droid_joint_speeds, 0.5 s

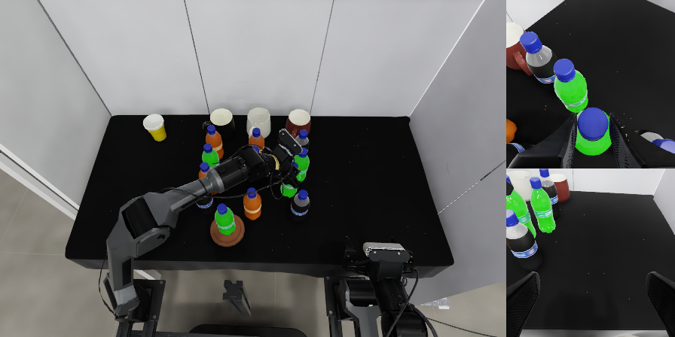R joints -1 -1 -30 -3 66 -1, 96 -319 199, 88 -5 -48, -3 -100 5, 99. L joints -58 114 -104 5 42 -4, 324 -148 183, 39 -54 -74, -81 -58 0, 28. Camera -126 -47 912, 52 2 -85, 0 -100 -2

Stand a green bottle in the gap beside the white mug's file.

[0.00, 0.00, 0.00, 0.00, 0.00, 0.00, 0.00, 0.26, -0.46, 0.85, 0.01, -0.38, -0.02, 0.87]
